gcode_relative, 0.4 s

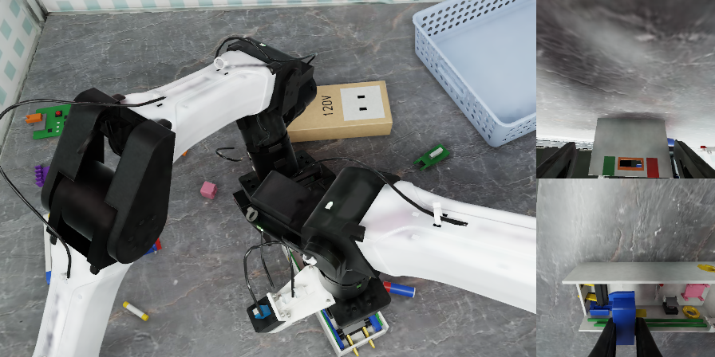R 172 -22 69, -1 -2 -100, 88 47 -1, 17. L 285 43 40, -49 -25 -84, 49 -87 -3, 87. Camera -1 5 713, 47 11 -88, 6 -99 -9

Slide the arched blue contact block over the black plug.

T1 G91 G1 X0.0 Y0.0 Z0.0 A0.0 B0.0 C0.0 S11.1
T2 G91 G1 X-0.1 Y-0.6 Z0.2 A0.0 B0.0 C0.0 S88.0
